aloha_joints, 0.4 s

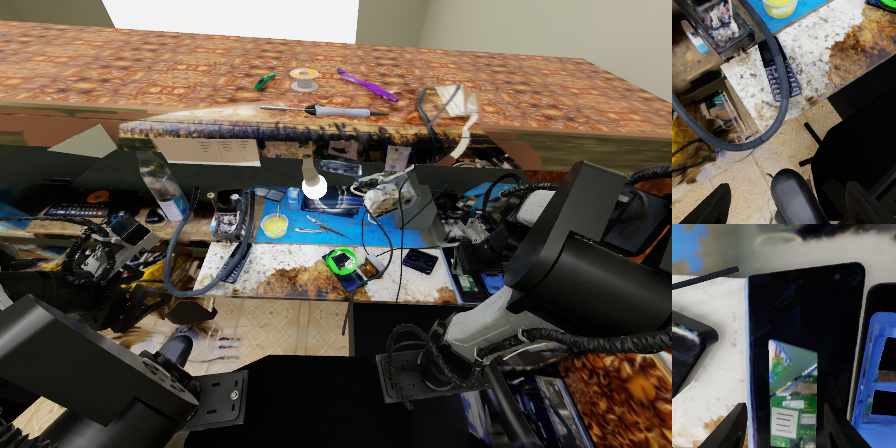R joints -42 83 44 -44 -8 -38, 197 -380 33, 18 1 -98, -7 -100 -3, 51. L joints 54 58 47 -82 37 95, 153 269 144, 46 -39 -80, -64 -77 0, 75. Camera -83 1 553, 65 -12 -75, -12 -99 5
[0.941, 1.015, 0.821, -1.430, 0.646, 1.654, 0.79, -0.740, 1.441, 0.770, -0.770, -0.137, -0.662, 0.54]

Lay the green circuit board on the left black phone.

[0.941, 1.015, 0.821, -1.430, 0.646, 1.654, 0.80, -0.890, 1.205, 0.893, -1.068, -0.268, -0.831, 0.63]
